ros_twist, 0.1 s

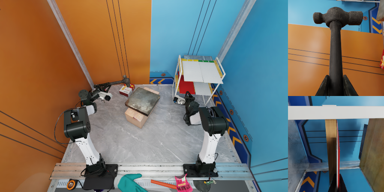R 510 -308 163, 99 -10 9, -9 2 100, 2. L 501 292 270, 68 -72 15, 4 -16 -99, 21. Camera -108 28 879, 63 1 -77, 0 -100 -1

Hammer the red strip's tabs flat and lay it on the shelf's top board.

right_twist: {linear: {x: 0.000, y: 0.002, z: -0.005}, angular: {x: 0.00, y: 0.00, z: 0.00}}
right_gripper: {position: 0.000}
left_twist: {linear: {x: 0.000, y: 0.000, z: 0.000}, angular: {x: 0.00, y: 0.00, z: 0.00}}
left_gripper: {position: 0.000}
